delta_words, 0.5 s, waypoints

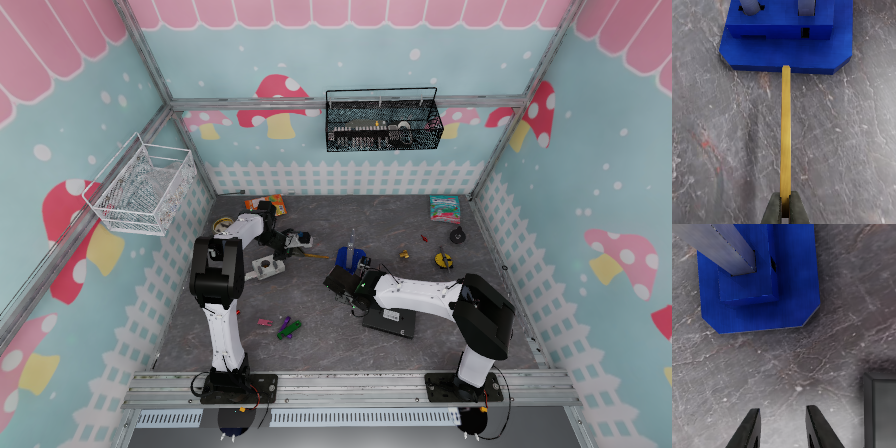R 52 818 380, -6 88 48, 95 20 -25, 30. L -119 811 521, 66 75 2, -10 11 -99, 6. Camera 876, 0 78 63, 100 0 0

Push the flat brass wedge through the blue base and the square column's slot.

R open 1 L right 34 down 31 near 5 tipnear 7 cw 6 tipright 6 close 6
